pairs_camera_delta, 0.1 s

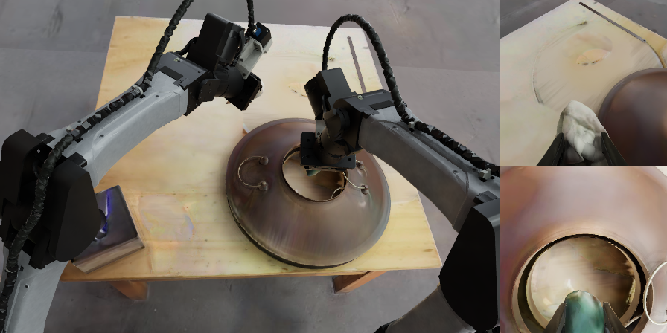R 140 -8 717, -5 26 96, 100 7 3, 33. L 2 -173 722, 44 -17 88, 75 61 -26, 34. Camera 704, 9 -50 -86

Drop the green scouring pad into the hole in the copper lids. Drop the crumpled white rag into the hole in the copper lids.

R: position x=-8 y=+13 z=+35 rotation rx=+0.8 ry=-1.4 rz=+0.5 grip=-2 | L: grip=-3
